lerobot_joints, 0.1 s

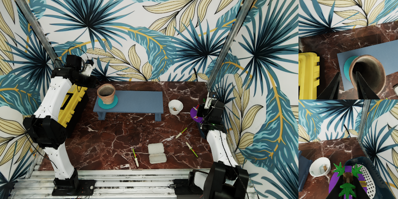R joints -16 68 43 1 -4 -1, 381 -397 208, 88 -17 -44, -20 -98 0, 15. L joints -3 112 120 -61 13 6, 497 244 264, 56 -26 -79, -27 -96 12, 33. Camera -115 -56 882, 62 -2 -78, -1 -100 2
{"right_j1.pos": -15.8, "right_j2.pos": 68.0, "right_j3.pos": 42.6, "right_j4.pos": 0.7, "right_j5.pos": -3.8, "right_j6.pos": -1.1, "right_grip.pos": 17, "left_j1.pos": -2.9, "left_j2.pos": 111.9, "left_j3.pos": 120.4, "left_j4.pos": -61.4, "left_j5.pos": 13.3, "left_j6.pos": 5.8, "left_grip.pos": 36}

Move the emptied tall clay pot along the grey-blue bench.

{"right_j1.pos": -20.2, "right_j2.pos": 69.2, "right_j3.pos": 40.7, "right_j4.pos": 7.5, "right_j5.pos": -5.5, "right_j6.pos": -1.5, "right_grip.pos": 0, "left_j1.pos": -2.9, "left_j2.pos": 111.9, "left_j3.pos": 120.4, "left_j4.pos": -61.4, "left_j5.pos": 13.3, "left_j6.pos": 5.8, "left_grip.pos": 35}
